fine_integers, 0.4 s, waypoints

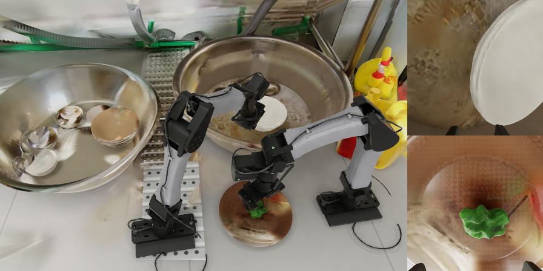R 11 11 94, 1 4 -100, 45 -89 -3, 83. L 318 -58 120, 34 -38 -86, 59 -63 51, 33. Camera -436 254 944, 65 -11 -75, -16 -99 0
1095,1051,9416,-30199,-7101,-275,8309,31757,-5794,12011,24455,9699,2516,3259

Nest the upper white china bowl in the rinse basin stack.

1211,117,8761,-30566,-7311,-11,8292,33133,-5763,10725,24349,10078,2764,3186
